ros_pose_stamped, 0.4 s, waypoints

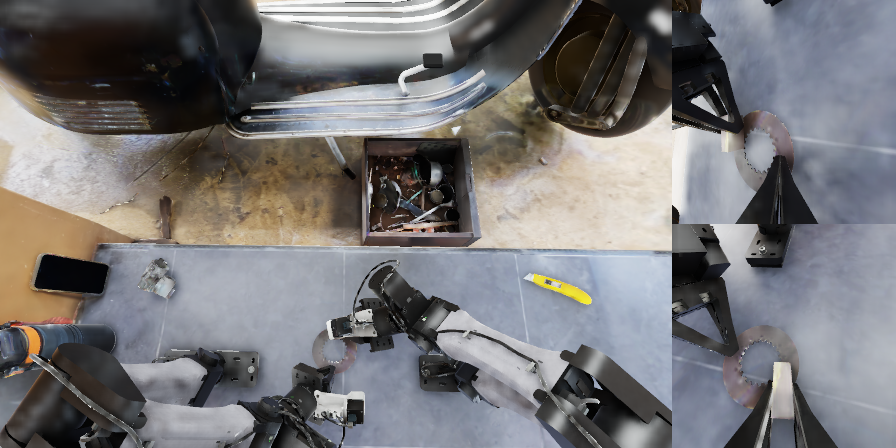R 77 -19 19, -22 69 -69, 97 21 -10, 18. L -1 17 16, 44 -49 -76, -87 -3 -48, 0. Camera 87 1 775, 30 1 -95, 2 -100 -1
right_pose: {position: {x: 0.0773, y: -0.0193, z: 0.0192}, orientation: {x: -0.593, y: -0.702, z: -0.209, w: 0.335}}
right_gripper: {position: 0.0182}
left_pose: {position: {x: -0.0006, y: 0.0172, z: 0.0162}, orientation: {x: 0.627, y: -0.697, z: 0.348, w: 0.001}}
left_gripper: {position: 0.0000}

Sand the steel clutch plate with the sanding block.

right_pose: {position: {x: 0.0512, y: -0.0356, z: 0.0150}, orientation: {x: -0.592, y: -0.699, z: -0.188, w: 0.355}}
right_gripper: {position: 0.0053}
left_pose: {position: {x: -0.0007, y: 0.0309, z: 0.0047}, orientation: {x: 0.625, y: -0.710, z: 0.322, w: -0.015}}
